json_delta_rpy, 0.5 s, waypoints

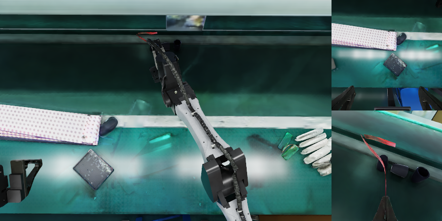R 689 19 58, 87 20 -46, 31 -93 18, 1. L 280 294 301, 46 -1 -89, 1 -100 1, 93. Camera 252 1 683, 35 0 -94, 1 -100 0

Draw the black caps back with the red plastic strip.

{"right": {"position": {"x": 1.6, "y": 0.2, "z": 4.8}, "rotation": {"roll": 0.7, "pitch": -0.9, "yaw": 0.1}, "grip": 0.00}}
